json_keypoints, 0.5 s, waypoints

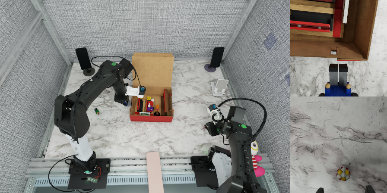R 178 -323 70, 49 12 -86, 25 -97 0, 40. L 287 123 154, -4 -14 -99, -100 0 4, 25. Camera -144 30 856, 55 -1 -84, -2 -100 0
{"right": {"points": [119.7, -338.2, 173.6, 170.4, -294.2, 69.7, 185.8, -352.5, 69.9]}, "left": {"points": [292.7, 139.8, 272.3, 264.9, 123.4, 154.6, 309.8, 123.2, 152.6]}}

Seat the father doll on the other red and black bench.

{"right": {"points": [119.7, -338.0, 173.4, 170.3, -293.6, 69.4, 185.8, -352.6, 69.7]}, "left": {"points": [319.1, 90.7, 244.5, 300.0, 71.6, 126.3, 334.5, 68.8, 126.2]}}
